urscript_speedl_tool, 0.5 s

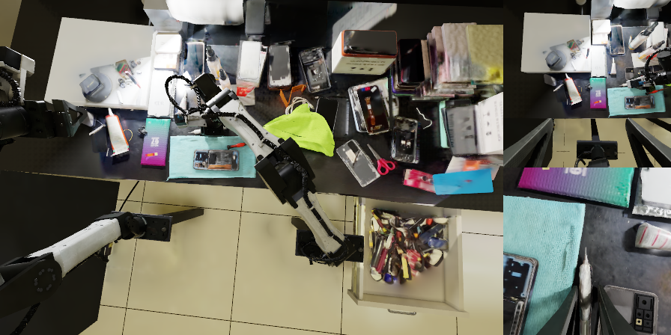R -197 745 232, -53 85 -8, -14 0 99, 27. L -426 435 178, 4 87 49, 100 0 -8, 94. Camera 759, -4 99 13, 100 4 0

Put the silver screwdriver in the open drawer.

speedl(in_tool([0.000, 0.000, -0.001, 0.00, 0.00, 0.00]), a=5) # right
rq_move(186) # right
speedl(in_tool([0.000, 0.000, 0.000, 0.00, 0.00, 0.00]), a=5) # left
rq_move(0) # left
